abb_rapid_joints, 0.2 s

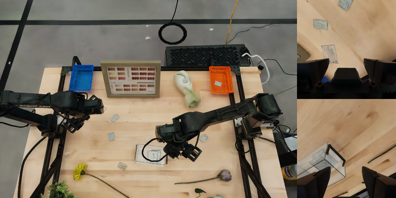R joints 11 103 79 -58 -13 -37, -100 -114 123, -23 8 -97, -65 -76 9, 49. L joints 9 70 47 -66 -10 -131, 47 283 115, 17 0 -99, -73 67 -12, 67. Camera -275 -10 1047, 40 2 -91, 1 -100 -1
T_ROB_R: MoveAbsJ [10.7,102.9,79.0,-57.9,-12.7,-37.0], vmax, fine, tool0;
T_ROB_R: g_MoveTo 49.2;
T_ROB_L: MoveAbsJ [8.6,69.6,46.9,-66.4,-10.2,-130.5], vmax, fine, tool0;
T_ROB_L: g_MoveTo 66.8;

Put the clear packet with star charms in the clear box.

T_ROB_R: MoveAbsJ [10.6,98.6,74.4,-56.3,-13.0,-31.9], vmax, fine, tool0;
T_ROB_R: g_MoveTo 48.4;
T_ROB_L: MoveAbsJ [9.6,73.1,47.5,-65.8,-11.8,-130.2], vmax, fine, tool0;
T_ROB_L: g_MoveTo 66.9;
